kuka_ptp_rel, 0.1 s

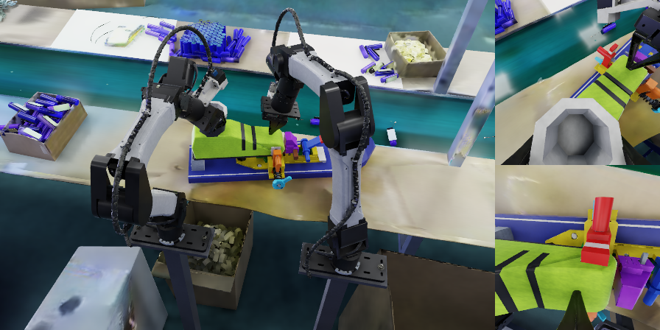R joints 31 109 96 -73 -14 17, 300 10 132, -7 24 -97, 24 -94 -25, 0. L joints -2 51 50 -47 17 23, 255 161 199, 62 -31 -72, -50 -86 -6, 67. Camera -579 -89 970, 66 12 -74, 19 -98 0

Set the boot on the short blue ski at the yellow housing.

R: PTP_REL {A1 -0.13, A2 -0.06, A3 0.71, A4 -0.56, A5 -0.20, A6 -0.12}
L: PTP_REL {A1 -0.13, A2 0.00, A3 0.12, A4 0.61, A5 0.33, A6 0.52}
L: GRIP(84.8)
